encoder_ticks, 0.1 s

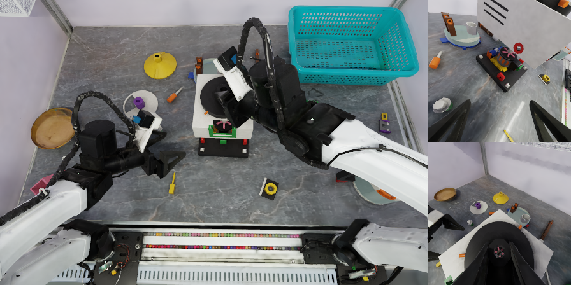R joints 43 82 59 -8 0 -1, 329 -6 210, 64 58 -51, 68 -74 1, 30. L joints -13 64 16 12 38 4, 248 135 86, 46 -75 -47, -71 -63 31, 95. Camera 5 -2 693, 38 3 -92, 1 -100 -3
2536,2986,2724,1955,2048,2037,30,1904,2780,2231,2184,2486,2095,95

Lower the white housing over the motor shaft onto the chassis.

2541,2985,2710,1969,2057,2034,0,1904,2780,2231,2184,2486,2095,95
